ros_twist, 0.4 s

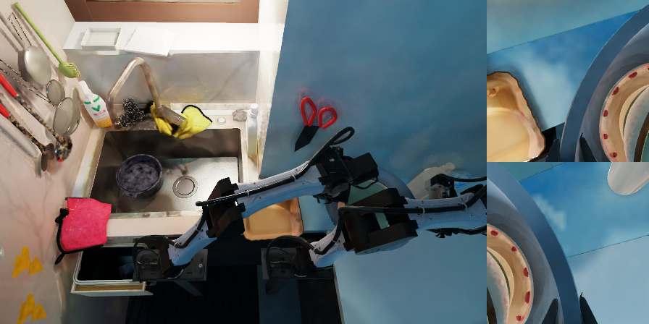R 100 -503 384, 39 1 -92, -28 -95 -13, 15. L 175 -269 392, 28 -26 -92, -31 -93 17, 14. Camera -159 4 1134, 51 -3 -86, -2 -100 3

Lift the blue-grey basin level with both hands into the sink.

right_twist: {linear: {x: 0.039, y: 0.053, z: 0.019}, angular: {x: -0.03, y: -0.02, z: 0.16}}
right_gripper: {position: 0.000}
left_twist: {linear: {x: -0.002, y: 0.054, z: 0.007}, angular: {x: -0.02, y: 0.02, z: 0.15}}
left_gripper: {position: 0.000}
